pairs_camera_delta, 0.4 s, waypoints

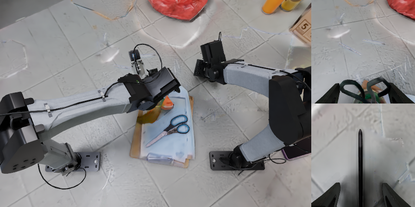R 227 -152 774, 11 -23 97, 98 21 -7, 67. L -55 -100 635, -18 -50 85, 96 -28 3, 74. Camera 705, 0 -32 -95

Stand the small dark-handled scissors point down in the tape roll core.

R: position x=-1 y=+7 z=+5 rotation rx=-1.4 ry=-0.3 rz=-0.9 grip=+1 | L: position x=+6 y=+10 z=+21 rotation rx=-1.9 ry=-2.6 rz=+1.9 grip=-4
